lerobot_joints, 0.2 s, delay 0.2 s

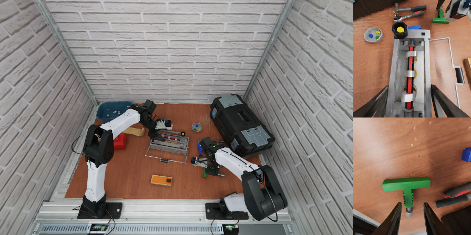R joints 20 78 39 -49 9 -54, 197 -260 41, 8 -14 -99, 96 -27 12, 40. L joints -26 123 103 -56 36 69, 375 10 119, -9 -62 -78, -98 18 -3, 64. Camera -123 -59 886, 64 0 -77, 0 -100 1
{"right_j1.pos": 20.5, "right_j2.pos": 77.8, "right_j3.pos": 39.1, "right_j4.pos": -49.3, "right_j5.pos": 9.4, "right_j6.pos": -54.0, "right_grip.pos": 45, "left_j1.pos": -26.2, "left_j2.pos": 123.0, "left_j3.pos": 102.8, "left_j4.pos": -55.9, "left_j5.pos": 36.3, "left_j6.pos": 69.0, "left_grip.pos": 74}

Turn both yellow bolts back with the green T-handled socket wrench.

{"right_j1.pos": 20.5, "right_j2.pos": 77.8, "right_j3.pos": 39.1, "right_j4.pos": -49.3, "right_j5.pos": 9.4, "right_j6.pos": -54.0, "right_grip.pos": 45, "left_j1.pos": -26.2, "left_j2.pos": 124.0, "left_j3.pos": 102.7, "left_j4.pos": -56.1, "left_j5.pos": 35.8, "left_j6.pos": 68.5, "left_grip.pos": 26}
